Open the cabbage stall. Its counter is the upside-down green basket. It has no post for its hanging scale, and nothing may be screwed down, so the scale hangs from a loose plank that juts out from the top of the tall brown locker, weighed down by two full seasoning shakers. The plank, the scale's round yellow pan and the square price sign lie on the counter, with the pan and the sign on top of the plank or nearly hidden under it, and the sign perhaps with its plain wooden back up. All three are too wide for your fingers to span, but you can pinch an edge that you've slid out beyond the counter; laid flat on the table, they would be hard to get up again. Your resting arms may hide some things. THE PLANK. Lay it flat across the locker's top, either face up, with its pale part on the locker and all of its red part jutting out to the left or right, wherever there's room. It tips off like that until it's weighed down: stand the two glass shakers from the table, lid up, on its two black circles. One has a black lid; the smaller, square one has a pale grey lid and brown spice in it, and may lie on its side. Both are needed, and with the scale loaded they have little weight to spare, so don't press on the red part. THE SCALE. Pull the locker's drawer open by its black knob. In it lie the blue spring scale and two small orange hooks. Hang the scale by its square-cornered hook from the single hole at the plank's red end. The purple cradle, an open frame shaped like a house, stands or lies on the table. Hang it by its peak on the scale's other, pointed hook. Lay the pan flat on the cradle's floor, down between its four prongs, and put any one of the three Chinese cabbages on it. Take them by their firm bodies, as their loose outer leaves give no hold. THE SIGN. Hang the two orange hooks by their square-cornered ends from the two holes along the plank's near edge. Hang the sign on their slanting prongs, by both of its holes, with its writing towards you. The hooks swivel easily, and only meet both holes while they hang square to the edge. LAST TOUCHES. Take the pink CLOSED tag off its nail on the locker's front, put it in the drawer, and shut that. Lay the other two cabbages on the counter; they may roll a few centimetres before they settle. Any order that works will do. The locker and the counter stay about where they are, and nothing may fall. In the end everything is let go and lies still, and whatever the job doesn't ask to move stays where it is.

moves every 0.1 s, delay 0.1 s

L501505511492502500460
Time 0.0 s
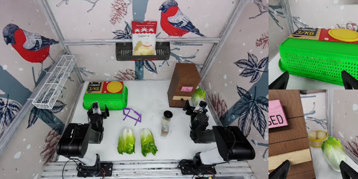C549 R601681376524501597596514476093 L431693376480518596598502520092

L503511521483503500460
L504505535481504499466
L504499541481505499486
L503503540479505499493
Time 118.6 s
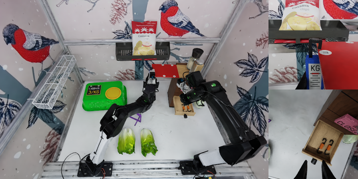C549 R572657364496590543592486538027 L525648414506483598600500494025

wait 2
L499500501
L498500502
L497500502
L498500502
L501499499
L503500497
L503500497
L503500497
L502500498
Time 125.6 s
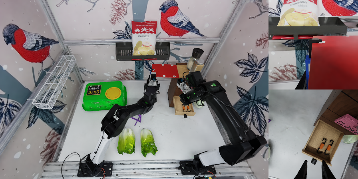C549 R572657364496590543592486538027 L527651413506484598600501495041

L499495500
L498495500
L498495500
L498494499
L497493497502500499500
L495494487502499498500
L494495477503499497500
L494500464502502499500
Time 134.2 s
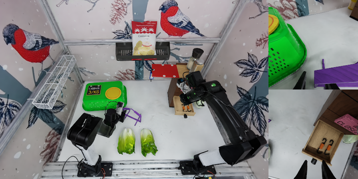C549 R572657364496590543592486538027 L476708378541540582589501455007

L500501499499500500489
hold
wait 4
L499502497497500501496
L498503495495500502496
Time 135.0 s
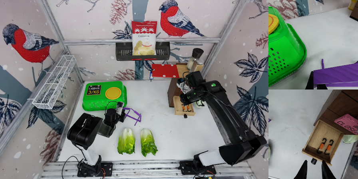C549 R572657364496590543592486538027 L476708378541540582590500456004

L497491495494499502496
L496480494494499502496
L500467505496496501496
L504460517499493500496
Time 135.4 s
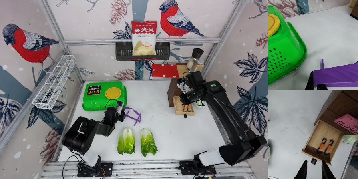C549 R572657364496590543592486538027 L475702377539544581590500456004

L509471528499491500496
L511485532497489501496
L511495534496487501496
L506504523496489501496
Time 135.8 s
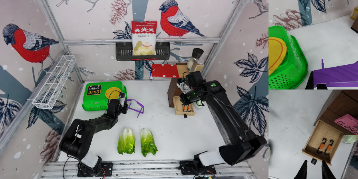C549 R572657364496590543592486538027 L481691388533543584593501463004

L506503525497489501496
L508500529498488501496
L514495539499488501496
L516493540499487501496
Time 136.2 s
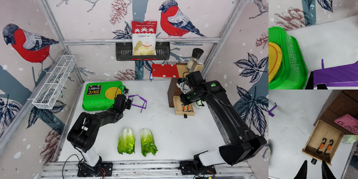C549 R572657364496590543592486538027 L486691397525545585596502471004

L514495539499486501496
L513498537498486501496
L514500536498486502496
L514500535498486502496
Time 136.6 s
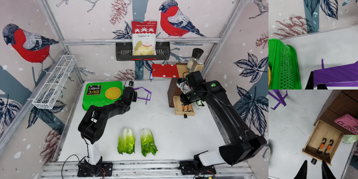C549 R572657364496590543592486538027 L494688411516545588598503481004

L515499535498487502496
L520491536500488500496
L525484536501488499496
L524480523503491498496
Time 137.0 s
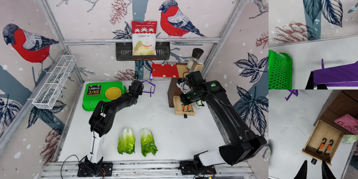C549 R572657364496590543592486538027 L503683424507543590600503491004

L520480510503494497496
L508493496501496499496
L500501494500497499496
L495506493499497500496
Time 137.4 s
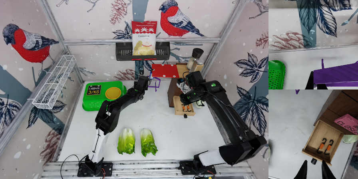C549 R572657364496590543592486538027 L510676425506540591600500493004

L494506492
L495501491
L497495490
L497490492502499498496
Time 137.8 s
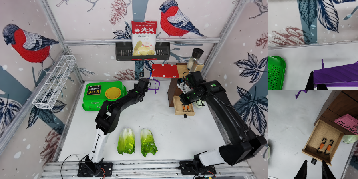C549 R572657364496590543592486538027 L510682423505544590600503493004

L496485495503498498496
L495482498504498497496
L495482499504498497496
L495483499504498497496
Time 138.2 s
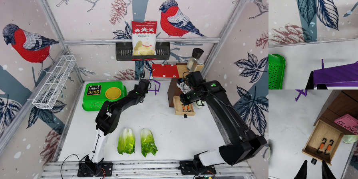C549 R572657364496590543592486538027 L510682422505544590600503493004

L495483499504498497496
L496484499504498498496
L497488500503499498496
L498495501
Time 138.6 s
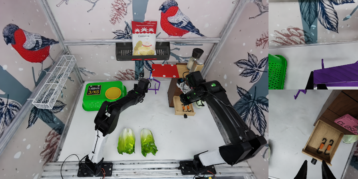C549 R572657364496590543592486538027 L509678421504541591600501495004

L499502501
L500505501
L500505500
L500505500
L500505500
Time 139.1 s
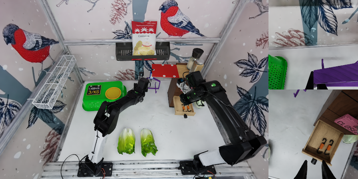C549 R572657364496590543592486538027 L509677421505541591600500495004

L500504500
L501504500
L501504500
L501503500
L500503501
L500502496500500500496
L500500492500499499496
L500499488
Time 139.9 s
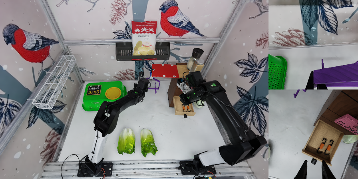C549 R572657364496590543592486538027 L508680420504542590600501495004

L500492487
L501485485502500498496
L501480485503500498496
L500480490504500497496
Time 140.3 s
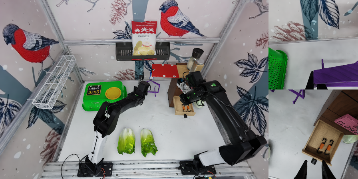C549 R572657364496590543592486538027 L508682416504544590600502495004

L500482495504499498496
L500485498503499498496
L501489498503499498496
L501492498503499498496
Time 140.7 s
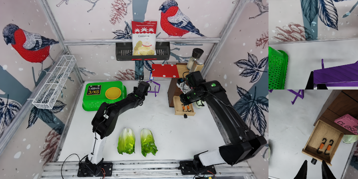C549 R572657364496590543592486538027 L508681415504543590600501495004

L501495498503500498496
L501497498
L501495498
L502495499
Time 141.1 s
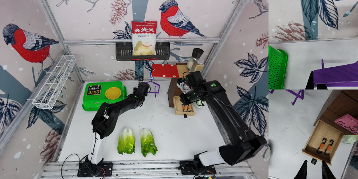C549 R572657364496590543592486538027 L508683415504543590600501495004

L502496499
L502498498501500499496
L501497498
L502496499
